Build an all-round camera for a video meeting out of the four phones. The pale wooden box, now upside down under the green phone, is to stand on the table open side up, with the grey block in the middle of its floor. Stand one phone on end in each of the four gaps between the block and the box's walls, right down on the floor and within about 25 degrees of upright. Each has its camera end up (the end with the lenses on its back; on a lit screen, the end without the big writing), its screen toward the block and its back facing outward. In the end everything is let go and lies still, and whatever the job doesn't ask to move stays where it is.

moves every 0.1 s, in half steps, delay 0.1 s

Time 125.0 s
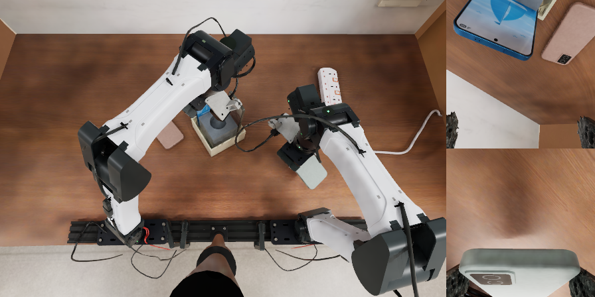C570 R555669308509599512574486565074 L482646343465586538444513418090

R434454487530502532490 L487500500497460471500
R426444485536502538490 L481504501496452470500
R423438488539504542490 L480504503496450470500
R422440497536506542490 L484506505497448469500
R421442503534506541490 L485508503497446469500
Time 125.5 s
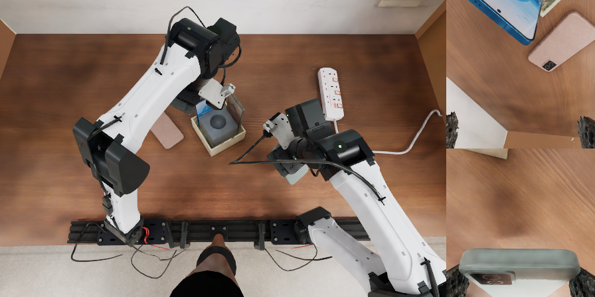C570 R543659306490593536577484562074 L476647344466590528469517407090

R423442515533506540490 L487510502497448471500
R428440520531508540490 L489512503497448471500
R448454515522508530490 L497508501497460476500
R450460521520508527490 L497508501497462476500
R444460531521508525490 L496508503497460476500
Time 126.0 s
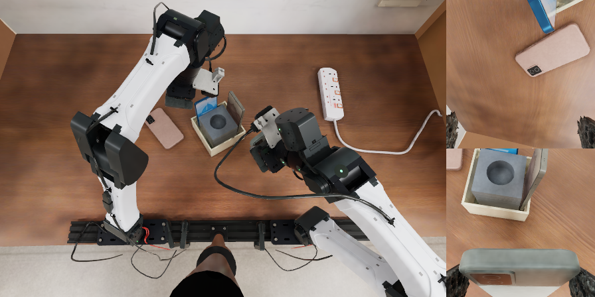C570 R527650311470577556581491557074 L470650346469593518501520402090

R447462530519506524490 L496508503498464478500
R447464530517508523490 L495510502497462480500
R442458532521508525490 L495512502495460479500
R449458527519506524490 L496510503495464479500
R454458530521508525490 L495514504498458478500
